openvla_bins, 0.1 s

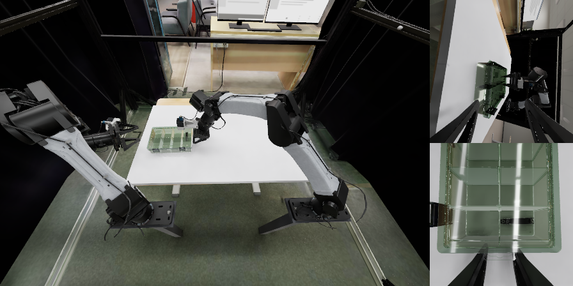R -97 -22 696, -48 57 67, -8 -78 61, 40. L -346 -40 626, 81 -23 54, 28 -66 -70, 75. Camera 571, 2 -60 -80

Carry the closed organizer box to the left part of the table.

127 127 128 128 127 128 0 128 128 130 129 127 130 204
